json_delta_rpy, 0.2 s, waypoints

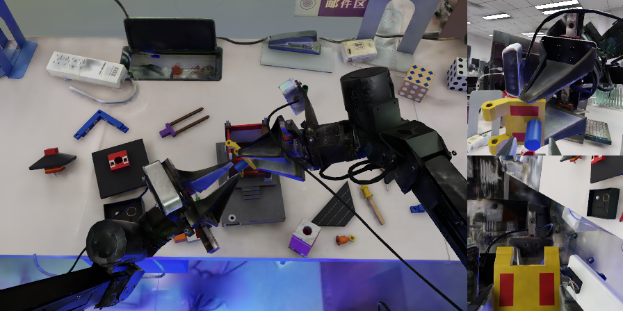R 302 -23 308, 2 94 -35, 13 -35 -93, 43. L 283 10 296, 47 -80 38, -88 -48 7, 25. Camera 0 -2 862, 48 1 -88, -1 -100 -1

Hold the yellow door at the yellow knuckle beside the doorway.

{"right": {"position": {"x": 0.1, "y": -0.1, "z": 0.4}, "rotation": {"roll": -0.2, "pitch": -0.6, "yaw": 0.3}, "grip": 0.36}, "left": {"position": {"x": 4.9, "y": -7.0, "z": 0.2}, "rotation": {"roll": 0.0, "pitch": -0.2, "yaw": 0.1}, "grip": 0.29}}
